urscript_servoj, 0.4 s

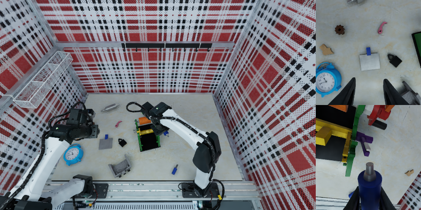R joints 45 102 98 -83 18 13, 276 -106 183, 26 -18 -95, 48 -83 29, 28. L joints -8 60 63 -62 -5 -7, 256 281 203, 51 0 -86, 0 -100 0, 43. Camera -124 -71 879, 65 0 -76, 0 -100 0
servoj([0.7769, 1.7793, 1.7121, -1.4498, 0.3171, 0.2277]) # right
rq_move(180) # right
servoj([-0.1377, 1.0517, 1.0993, -1.0806, -0.0788, -0.1183]) # left
rq_move(139) # left

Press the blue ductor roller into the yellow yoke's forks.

servoj([0.8783, 1.7766, 1.7643, -1.4420, 0.4180, -0.0927]) # right
rq_move(255) # right
rq_move(141) # left
